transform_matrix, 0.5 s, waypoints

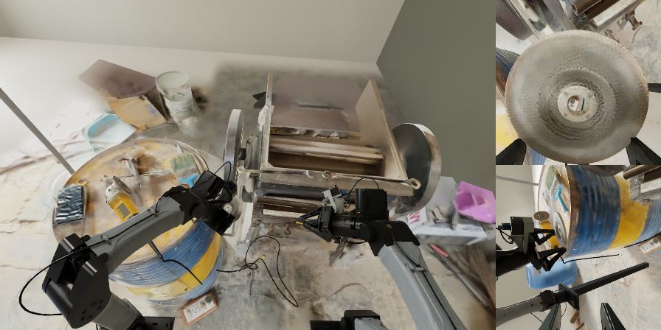R 254 -174 212, 34 77 -54, -6 -55 -83, 36. L 313 86 123, 32 -27 -91, -63 -77 0, 89. Camera -60 4 838, 64 -1 -77, 2 -100 3
right matrix: 0.938 -0.059 0.342 0.254 -0.316 -0.554 0.771 -0.174 0.144 -0.831 -0.538 0.212; gripper: 0.036
left matrix: 0.702 -0.635 0.323 0.313 -0.576 -0.773 -0.266 0.086 0.418 0.001 -0.908 0.123; gripper: 0.089

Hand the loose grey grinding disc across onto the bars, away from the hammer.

right matrix: 0.952 0.058 0.299 0.258 -0.233 -0.497 0.836 -0.126 0.197 -0.866 -0.460 0.194; gripper: 0.037
left matrix: 0.127 -0.988 0.082 0.283 -0.770 -0.151 -0.620 0.003 0.625 0.015 -0.780 0.135; gripper: 0.072
